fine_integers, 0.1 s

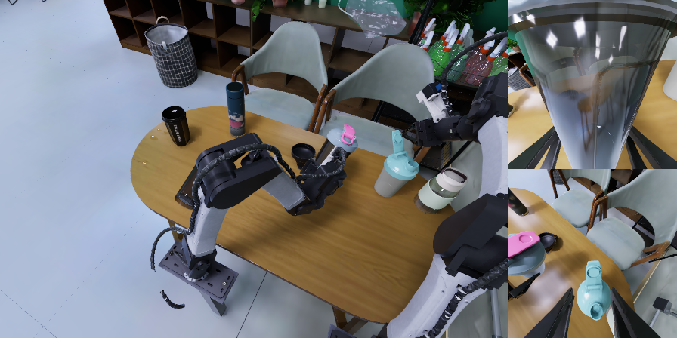R 531 -161 255, 52 47 -71, 70 -72 4, 51. L 432 29 106, 94 6 -33, -3 -97 -24, 76. Camera -119 3 714, 56 28 -78, 46 -89 0
53103,-16075,25506,-24913,-10341,-10433,5103,43164,2857,10623,-24095,2402,-17001,7620

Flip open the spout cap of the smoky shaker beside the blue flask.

51918,-11759,26617,-25803,-9454,-9702,5064,44479,1222,11172,-22602,-296,-19281,4973
